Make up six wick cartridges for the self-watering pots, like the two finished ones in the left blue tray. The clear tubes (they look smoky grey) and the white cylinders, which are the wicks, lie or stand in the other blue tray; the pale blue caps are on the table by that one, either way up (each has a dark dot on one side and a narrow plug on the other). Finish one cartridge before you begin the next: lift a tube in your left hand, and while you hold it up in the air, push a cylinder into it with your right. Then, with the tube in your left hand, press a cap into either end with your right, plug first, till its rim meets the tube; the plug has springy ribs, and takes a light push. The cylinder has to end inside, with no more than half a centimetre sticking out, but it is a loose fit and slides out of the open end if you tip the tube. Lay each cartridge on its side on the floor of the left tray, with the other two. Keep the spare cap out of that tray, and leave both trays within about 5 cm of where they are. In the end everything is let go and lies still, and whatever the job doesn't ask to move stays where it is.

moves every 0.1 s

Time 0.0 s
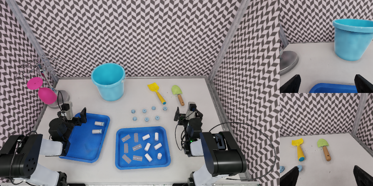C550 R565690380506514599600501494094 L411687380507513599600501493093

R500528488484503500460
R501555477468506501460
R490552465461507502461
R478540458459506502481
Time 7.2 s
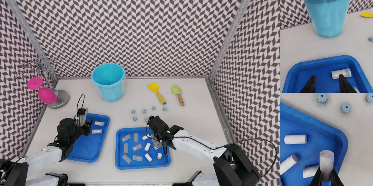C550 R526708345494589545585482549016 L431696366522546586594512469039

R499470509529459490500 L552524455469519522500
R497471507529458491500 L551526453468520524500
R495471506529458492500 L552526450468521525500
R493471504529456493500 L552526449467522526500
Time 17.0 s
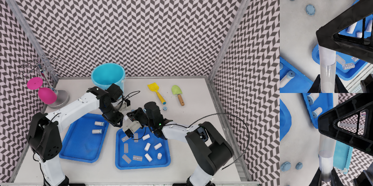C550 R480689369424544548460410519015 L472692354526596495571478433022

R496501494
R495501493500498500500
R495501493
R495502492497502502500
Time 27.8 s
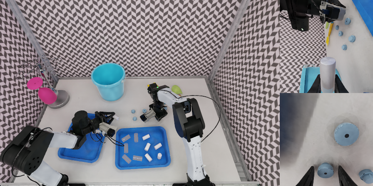C550 R525721382502600498450503587041 L464691370575523562492597475022

hold
hold
hold
hold
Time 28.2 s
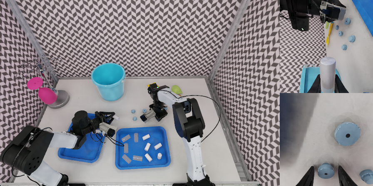C550 R525721382503600498450503587041 L464691370575523562491597475022

R500500500499500500478 L502500502
R500500500499500500478 L506500503500498500500
R501500498498500500488 L513499502
R501500496 L518497502
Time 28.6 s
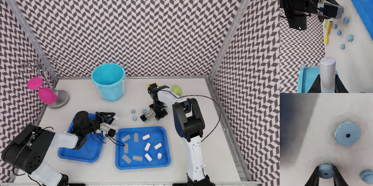C550 R525721382503600498451503587024 L465693370574525563490596474022

R499494495497500501500 L522494501501500499500
R498489494496501502500 L520492502501501499500
R489477497498505508506 L512492503
R480466502501509515500 L508493503
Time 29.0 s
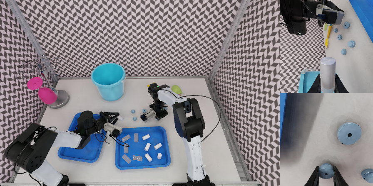C550 R525720381501600495452505588024 L469693370574524562489596475022

R470459503504514524500 L505496502
R464452501506519531500 L505496501
R459450500507523537500 L505495501
R457453498507525541500 L505494501
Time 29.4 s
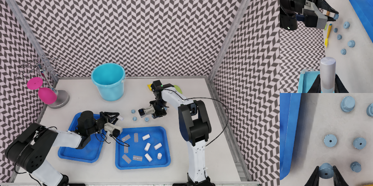C550 R517712379477597500469493595024 L470693370574525562489596475022

R455457499507526544500 L504495501
R454457500507527546500 L502496501
R453451503508528548500 L501498500
R453445506510528549500
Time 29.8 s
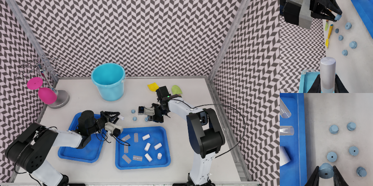C550 R509707373447584513502487599024 L470692371574524562490596474022

R454439506512528550500
R456435506513528551500
R456433501514526551500
R458431499514526552500
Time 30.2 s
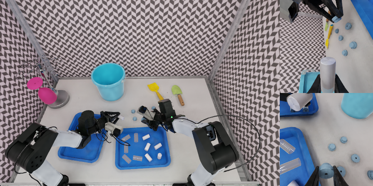C550 R500702368427558535537491592024 L470692371574524562490596474022

R463432497514526550500
R468432498514526549500
R469442496512523543500
R468452495509520539500
